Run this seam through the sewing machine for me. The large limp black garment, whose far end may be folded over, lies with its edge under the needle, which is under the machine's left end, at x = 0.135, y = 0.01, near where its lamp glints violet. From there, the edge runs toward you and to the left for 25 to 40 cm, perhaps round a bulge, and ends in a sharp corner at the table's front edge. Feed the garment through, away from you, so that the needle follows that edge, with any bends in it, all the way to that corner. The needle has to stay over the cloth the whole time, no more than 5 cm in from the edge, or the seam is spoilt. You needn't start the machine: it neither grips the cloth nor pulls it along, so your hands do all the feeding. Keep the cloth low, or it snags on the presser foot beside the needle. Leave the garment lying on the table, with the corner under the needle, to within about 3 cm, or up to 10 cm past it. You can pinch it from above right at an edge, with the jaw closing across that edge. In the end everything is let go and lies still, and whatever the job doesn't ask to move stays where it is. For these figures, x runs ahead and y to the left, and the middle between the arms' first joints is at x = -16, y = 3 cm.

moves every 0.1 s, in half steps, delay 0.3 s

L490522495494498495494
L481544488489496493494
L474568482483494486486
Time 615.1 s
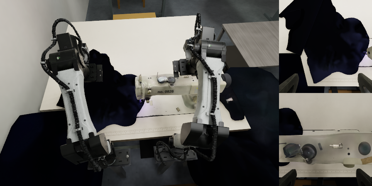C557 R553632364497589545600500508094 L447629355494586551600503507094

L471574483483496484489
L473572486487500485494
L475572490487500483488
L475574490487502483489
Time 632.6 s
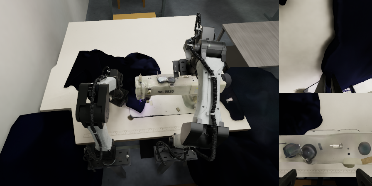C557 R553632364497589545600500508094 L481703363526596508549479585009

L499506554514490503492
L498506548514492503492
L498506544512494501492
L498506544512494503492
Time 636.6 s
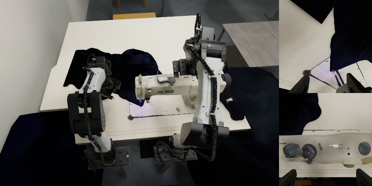C557 R553632364497589545600500508094 L469681366522596517546475585059

L507474495503498492500
L506476499505498494500
L504480502505498494500
L502488502
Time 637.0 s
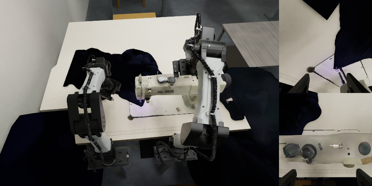C557 R553632364497589545600500508094 L470681364523597513547477585059

hold
hold
hold
hold
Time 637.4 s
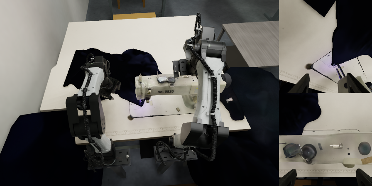C557 R553632364497589545600500508094 L470678364525596515546474585059

hold
hold
hold
hold
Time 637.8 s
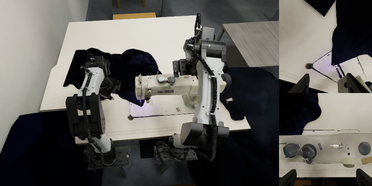C557 R553632364497589545600500508094 L470678363525596515546474585059

hold
hold
hold
hold
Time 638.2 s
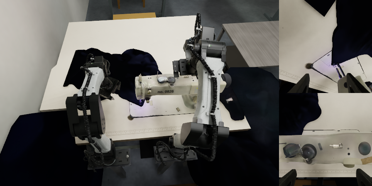C557 R553632364497589545600500508094 L470678363525596515546474585059

hold
hold
hold
hold
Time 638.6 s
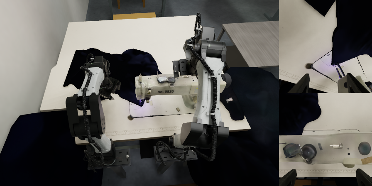C557 R553632364497589545600500508094 L470678363525596515546474585059

done
